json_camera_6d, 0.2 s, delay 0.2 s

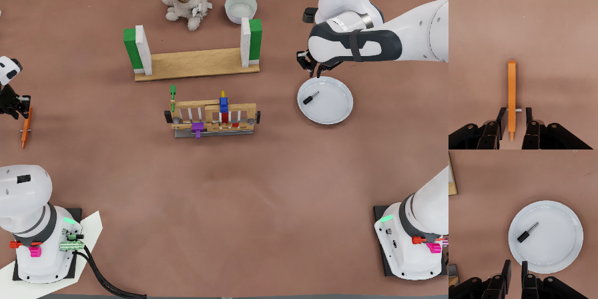R 274 -232 1258, 1 41 91, 100 4 -3, 17. L -649 -111 1326, 3 41 91, 100 -8 1, 27. Camera 1232, -1 -41 -91
{"right": {"position": [0.274, -0.232, 1.258], "rotation": [0.051, -0.912, 0.407, 0.999, 0.042, -0.032], "gripper": 0.017}, "left": {"position": [-0.649, -0.111, 1.326], "rotation": [-0.079, -0.910, 0.406, 0.996, -0.084, 0.006], "gripper": 0.027}}

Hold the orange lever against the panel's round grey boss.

{"right": {"position": [0.274, -0.232, 1.258], "rotation": [0.050, -0.912, 0.407, 0.999, 0.041, -0.031], "gripper": 0.017}, "left": {"position": [-0.658, -0.103, 1.331], "rotation": [-0.041, -0.913, 0.405, 0.999, -0.046, -0.004], "gripper": 0.028}}
